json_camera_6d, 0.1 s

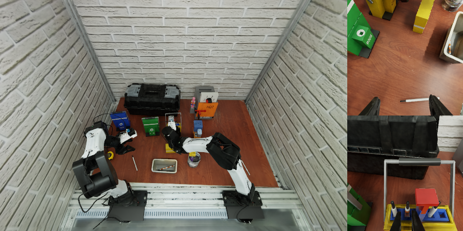R -17 66 944, -9 -52 85, 100 -8 6, 12. L -243 169 806, 60 29 74, 39 70 -59, 59. Camera 885, 1 -62 -78
{"right": {"position": [-0.017, 0.066, 0.944], "rotation": [-0.036, -0.850, -0.525, 0.995, -0.079, 0.060], "gripper": 0.012}, "left": {"position": [-0.243, 0.169, 0.806], "rotation": [0.698, -0.646, -0.309, 0.388, 0.704, -0.594], "gripper": 0.059}}

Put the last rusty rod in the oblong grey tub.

{"right": {"position": [-0.017, 0.064, 0.947], "rotation": [-0.038, -0.849, -0.527, 0.995, -0.080, 0.057], "gripper": 0.011}, "left": {"position": [-0.243, 0.169, 0.806], "rotation": [0.698, -0.646, -0.309, 0.388, 0.704, -0.594], "gripper": 0.060}}
